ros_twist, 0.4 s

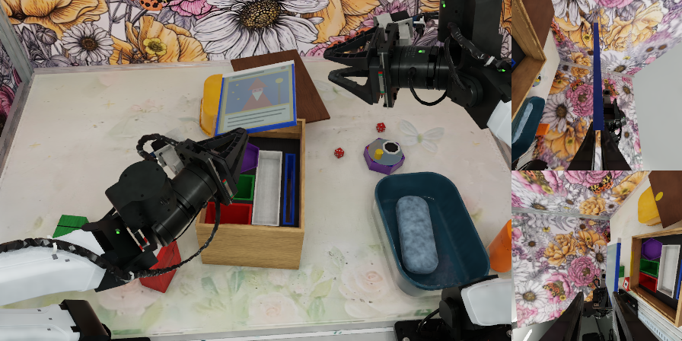R 298 -103 364, 43 86 -27, -5 -28 -96, 38. L 233 41 289, 75 -65 11, 8 25 97, 7. Camera -240 47 813, 61 -4 -79, -6 -100 0

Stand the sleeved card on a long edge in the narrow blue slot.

right_twist: {linear: {x: -0.030, y: 0.011, z: -0.009}, angular: {x: -0.03, y: -0.01, z: 0.00}}
right_gripper: {position: 0.039}
left_twist: {linear: {x: -0.005, y: -0.002, z: -0.001}, angular: {x: -0.05, y: 0.03, z: 0.01}}
left_gripper: {position: 0.000}
